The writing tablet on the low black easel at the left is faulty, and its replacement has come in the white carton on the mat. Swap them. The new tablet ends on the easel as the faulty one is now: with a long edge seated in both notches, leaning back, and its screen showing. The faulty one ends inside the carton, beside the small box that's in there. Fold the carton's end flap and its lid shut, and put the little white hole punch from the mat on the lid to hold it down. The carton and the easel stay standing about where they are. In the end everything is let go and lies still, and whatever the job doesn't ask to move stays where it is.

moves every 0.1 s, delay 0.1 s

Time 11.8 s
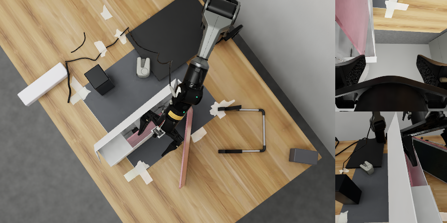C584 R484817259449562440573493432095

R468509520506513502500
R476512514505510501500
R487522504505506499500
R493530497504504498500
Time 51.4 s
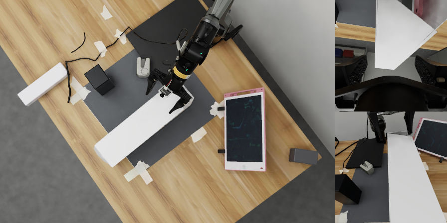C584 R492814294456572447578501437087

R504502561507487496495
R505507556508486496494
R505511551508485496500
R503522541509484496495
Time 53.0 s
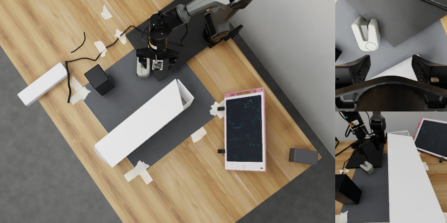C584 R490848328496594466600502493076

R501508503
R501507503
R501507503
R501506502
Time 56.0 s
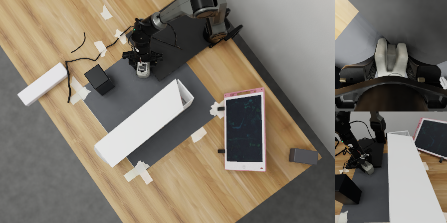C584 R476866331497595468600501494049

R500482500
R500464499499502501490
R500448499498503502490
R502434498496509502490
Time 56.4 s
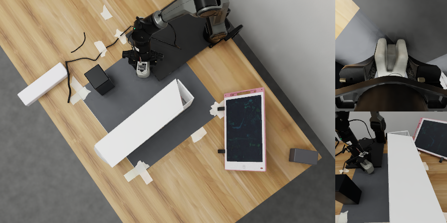C584 R476861331497594467600501492049

R504428497494514503490
R506424496493518503490
R507422495492521503490
R507424494491521503490
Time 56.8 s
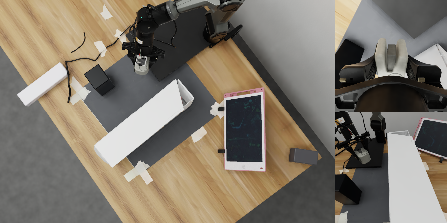C584 R477839329488592462597502476049

R508428493492521503490
R510439486494518502490
R513449478496515501490
R515463467498511501490
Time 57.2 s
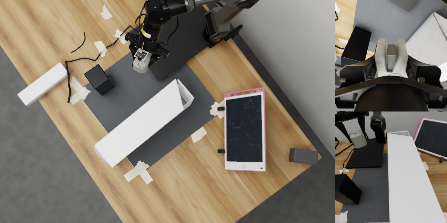C584 R479819325478588458589501454049

R516473458500508501490
R517482448502506500490
R516487440503505500490
R512492439504505500490
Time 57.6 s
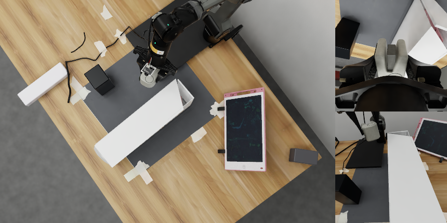C584 R485812312477588459586499449049

R511493442503504500490
R508495454503504500490
R507499464504503500490
R504506478505502499490
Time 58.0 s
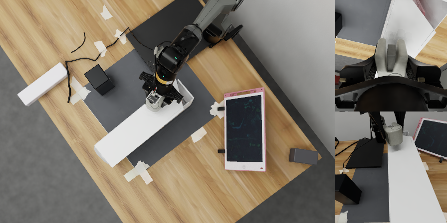C584 R490812291479591465584498445049

R502511487506501499490
R499511494506500499490
R498510498505500500490
R498503499
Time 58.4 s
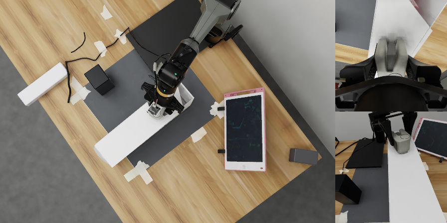C584 R491817286482594471583498444049

R498499500
R498499500501500501524
R498499500501500501524
R498499500501500502520
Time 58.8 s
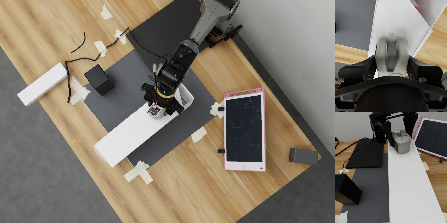C584 R491818286483594472583499444060

R498498500
R498497500
R499497500
R499498500
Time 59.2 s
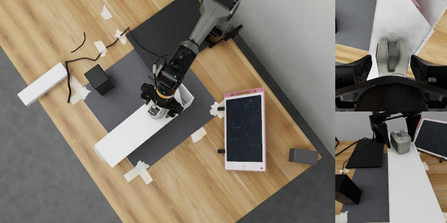C584 R491818286482594472583500444071

hold
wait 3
R501492502498500501500
R502485503495500503500
R505474507491500506500
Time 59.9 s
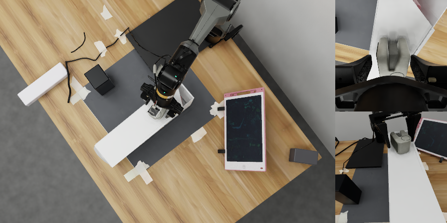C584 R491818286481594472583500444071

R507464510487501508500
R511467516487503509500
R514473521488504508500
R518480529489506507500
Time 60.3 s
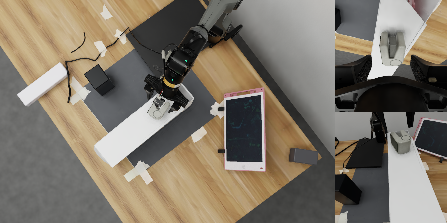C584 R494807290473588462582500443071

R521482535490508507500
R520485533491508506500
R517487530492508506500
R512491521494505504500
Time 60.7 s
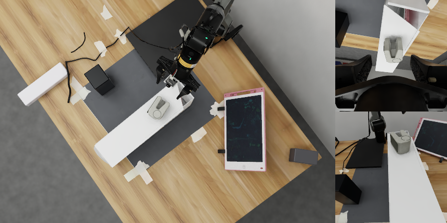C584 R501801301464582456577500437071

R508494516495504503500
R504498509497502502500
R502500505
R501502502
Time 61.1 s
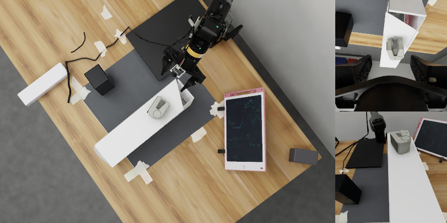C584 R503798305459579454575500433071

R501502501
R501502501
hold
hold
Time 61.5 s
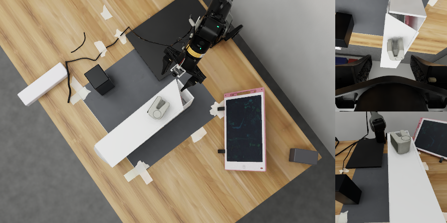C584 R503799306459579454574500433071

hold
hold
hold
hold
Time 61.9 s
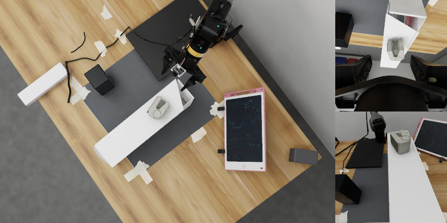C584 R504799306459578454574500433071

hold
hold
hold
hold
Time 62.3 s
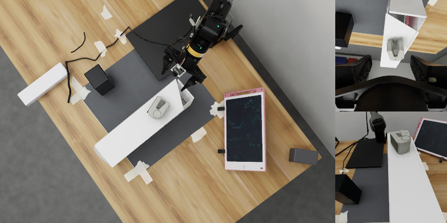C584 R504799306459578454574500433071

hold
hold
hold
hold
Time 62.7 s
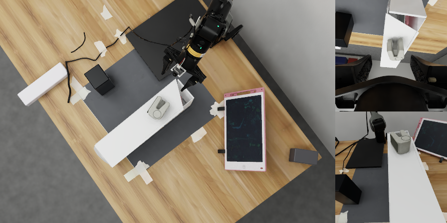C584 R504799306459578454574500433071

hold
hold
hold
hold
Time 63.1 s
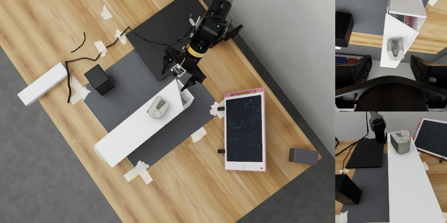C584 R504799306459578454574500433071

done
